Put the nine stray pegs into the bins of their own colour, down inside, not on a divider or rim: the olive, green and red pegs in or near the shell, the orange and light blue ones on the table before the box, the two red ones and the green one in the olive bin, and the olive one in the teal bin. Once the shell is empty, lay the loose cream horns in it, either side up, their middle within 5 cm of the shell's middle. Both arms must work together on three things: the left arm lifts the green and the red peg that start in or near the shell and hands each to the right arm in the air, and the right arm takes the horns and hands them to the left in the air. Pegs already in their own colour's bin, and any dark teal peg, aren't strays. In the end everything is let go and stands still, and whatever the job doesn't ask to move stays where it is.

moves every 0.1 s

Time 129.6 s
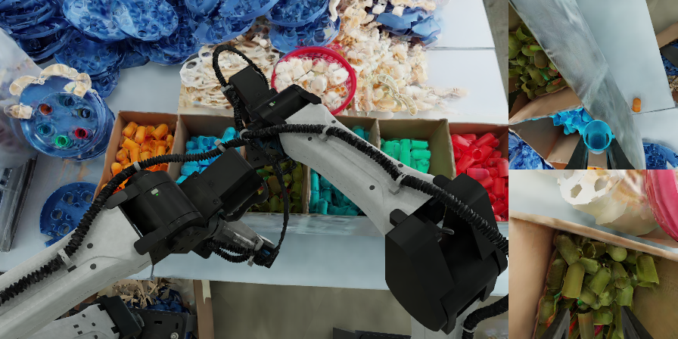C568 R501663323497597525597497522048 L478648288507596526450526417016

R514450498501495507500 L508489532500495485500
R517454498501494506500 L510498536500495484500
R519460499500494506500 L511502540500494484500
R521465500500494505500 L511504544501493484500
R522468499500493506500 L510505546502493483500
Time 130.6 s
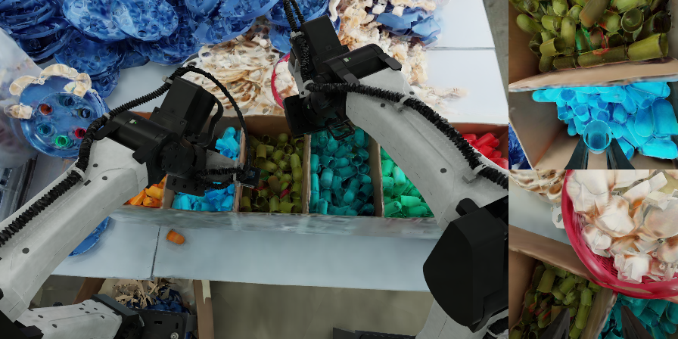C568 R516653333483595524595510529048 L471656312517596523479526406016

R516474495501495504500 L504508538503492488500
R520475497501494504500 L505511534503492489500
R522475498501493505500 L506515532503491489500
R516475496501493504500 L505513528502492490500
R520477497501494504500 L505512521502494491500
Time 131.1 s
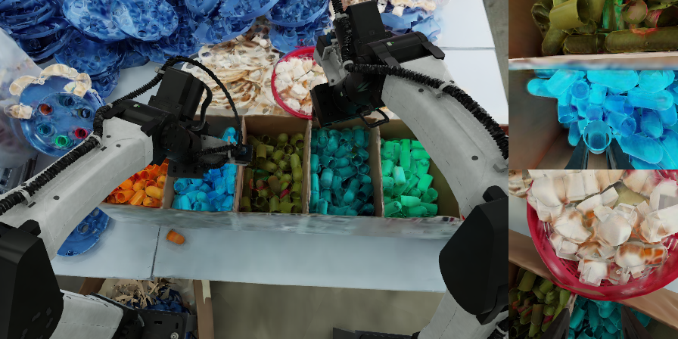C568 R526652338478594525594514531048 L468664320518596522491524403016

R516480495500492503500 L508507513502496492500
R515482494499492503500 L508507510502497493500
R514484495499494502500 L507507507501498493517
R511488494498496502500 L506506506501499494517
R507492492497496501500 L506505505501499494510
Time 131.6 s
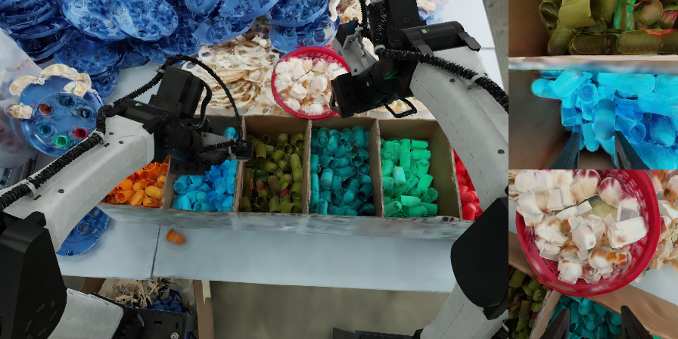C568 R534649341474593527592515536048 L469665322519595523494525403032

R505494491496497501500 L506505504501499494500
R504495491496497501500 L506505504501499494500
R504498492495498501500 L506505504501499494500
R504499492495498501500 L505505502500499495500
R504500492495498501500 L503504501500500497500
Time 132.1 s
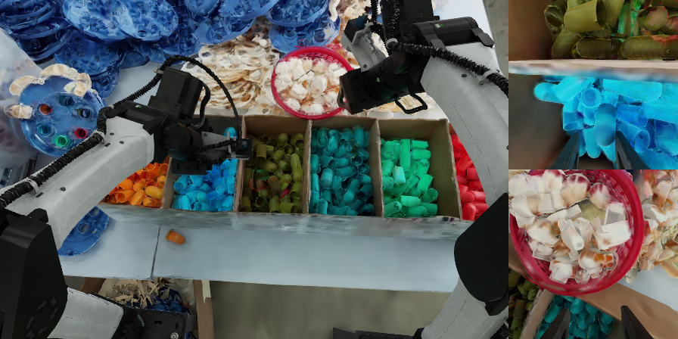C568 R537648342474593527592515537048 L470666323523594524495525403033

R501499490495498501500 L502501501
R498498489495498501500
R496497488495498501500
R495497488495498501500
R495498488495498501500
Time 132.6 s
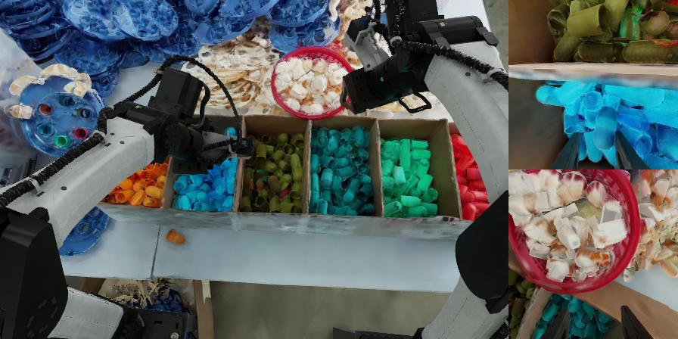C568 R538648342473593526591516537048 L470666323524594524496526404033

R496498490495499500500
R497500491496499500500
R498501494
R499502496
R499501498
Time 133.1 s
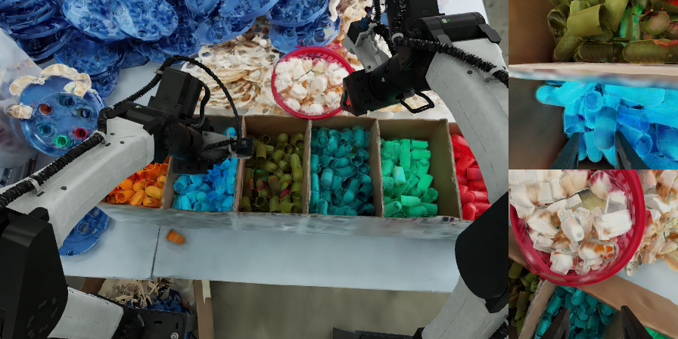C568 R538647340473593523591518537048 L470666323524594524496526404033

hold
R509503504500496500500 L496492495500498504500
R519506507500491501500 L492483491501497507500
R525508511501490501500 L491472482503496510500
R531508512501492500500 L490460476507496512500
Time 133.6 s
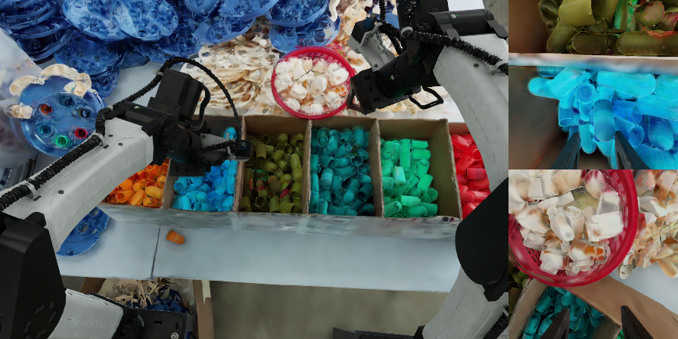C568 R543650342471593521589518542048 L468664321519595524497525403033

R527506510501493499500 L493454474510497512500
R522504509502493499500 L490459467510498513500
R522505509502493499500 L486469462508498515500
R523507509501493499500 L483475458507498516500
R526508510501493499500 L479480456506499517500
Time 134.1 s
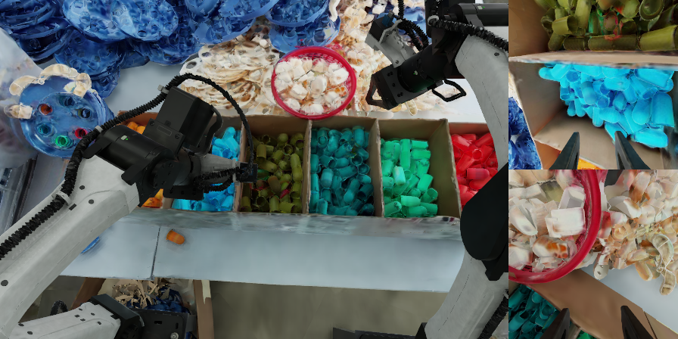C568 R552652347470593520585516549048 L469651308509594534491534407033

R526509510501493499500 L476483456507500518500
R525509509501493498500 L473486455507501519500
R526509509501493498500 L471493455506502519500
R528510510501493498500 L470499457506503519500
R526510509501493498500 L472502463505502518500
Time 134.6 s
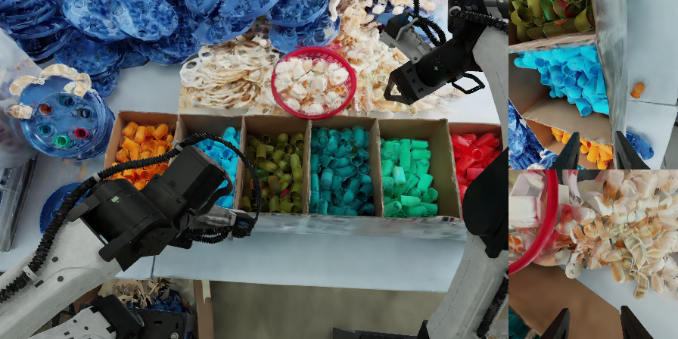C568 R562656352471594520582513556048 L464650290495592538477536410033

R526511508501494498500 L473511468503503517500
R524512508501494498500 L475518473502504517500
R525512509501494497500 L475524474501505517500
R518509506501496498500 L481513484503504512500
R516509504500497498500 L487513492504503508500
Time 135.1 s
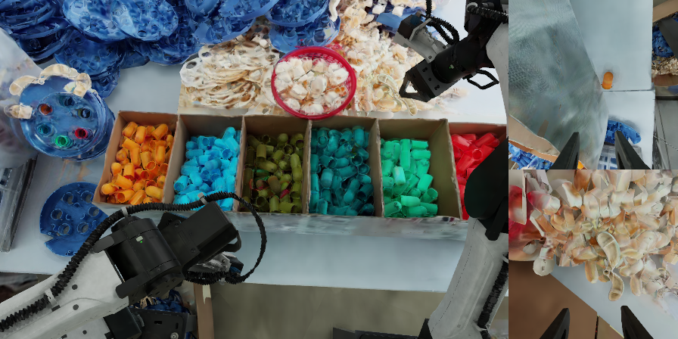C568 R571660356473594520579510561048 L458660279482592535464527410033

R515508503500497498500 L491513498505502506500
R515509505 L494517499505502505500
R516510503500499498500 L497515501506503504500
R514509501 L500511504506502503500
R512508502 L498508505506502502500
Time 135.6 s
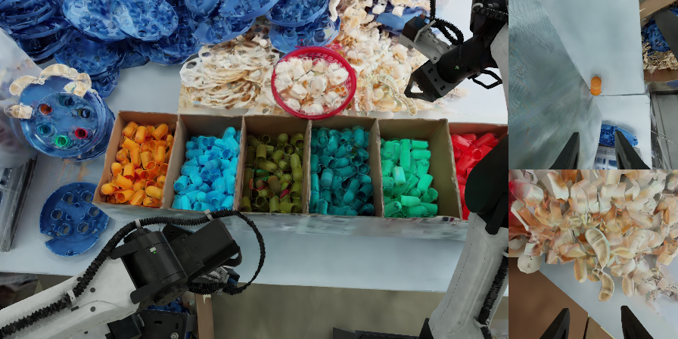C568 R574662357473594520577508563048 L455667276478592534461524411033

R511507503 L497505506506501502500
R510508503 L495504505505501503500
R510508501500500499500 L494502505505501503500
R510508501 L493503505504501504500
R511508502 L492503504504501504500
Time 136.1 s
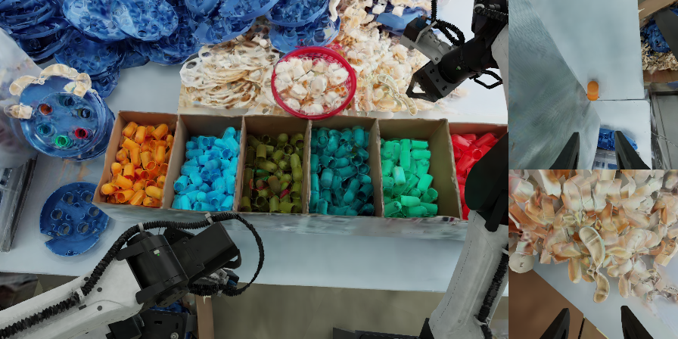C568 R575664358474594520576507564048 L455671275478592534461524411033

R509508502 L493501505504502504500
R508507502 L494499505505502504500
R507504503 L495497506505502504500
R507503503 L495496506505501504500
R507503503 L495495506504502504500
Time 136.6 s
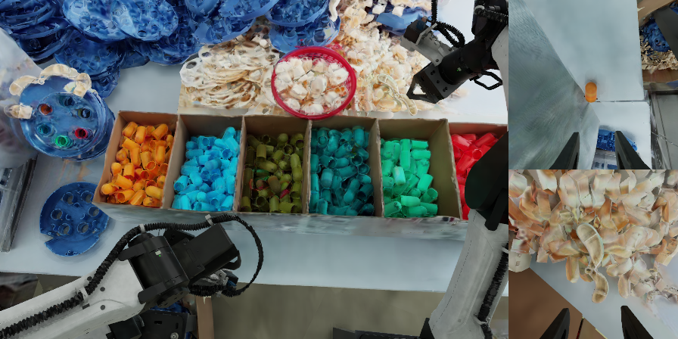C568 R576665358473594520576508564048 L454672275477591534461523411033

R507503502 L495495505504502503500
R506503502 L496496504504501503500
R504502502 L497497503503501502500
R502501502 L498498502
R500500502
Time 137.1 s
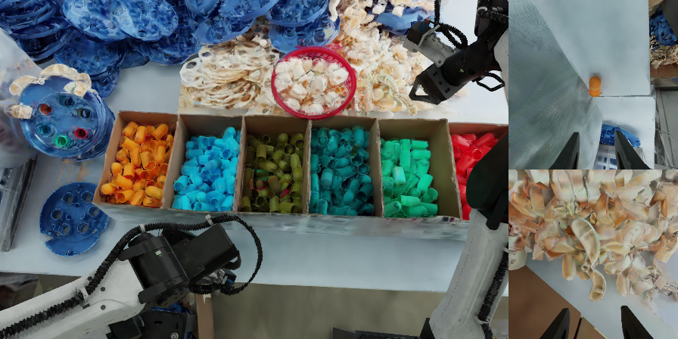C568 R578666358474594519577508564048 L453672277475589537459525412033

R500500502
R500499502
R500499502
R500499502
hold
hold
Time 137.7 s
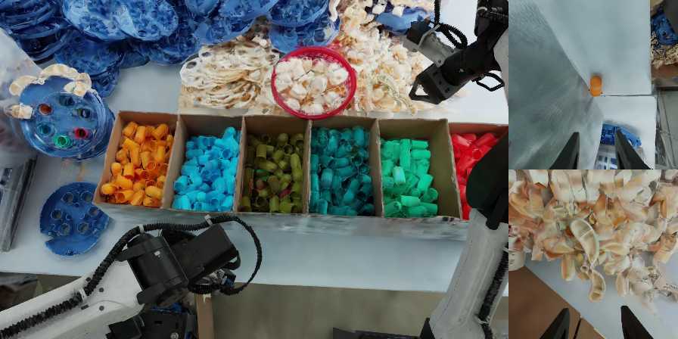C568 R578666358474594520577508564048 L453671277475589538459526412033

hold
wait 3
L502505503500501499500
L503509507501502498500
R501504502500500498500 L503514510501502498500
R502508504 L504517514502501497500
